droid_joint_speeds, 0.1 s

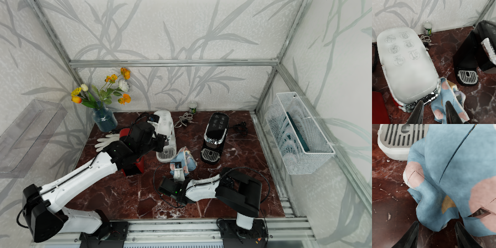R joints 68 101 47 -12 36 55, 222 -23 34, 66 7 -75, 10 -100 -1, 45. L joints -42 79 71 -28 -13 -19, 326 49 276, 72 -38 -58, -37 -92 14, 28. Camera -120 -58 903, 64 0 -77, -1 -100 -1

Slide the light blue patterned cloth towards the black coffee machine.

[-0.37, 0.09, -0.04, 0.44, -0.02, -0.40, 0.54, -0.14, 0.44, 0.33, 0.17, 0.07, 0.15, 0.77]
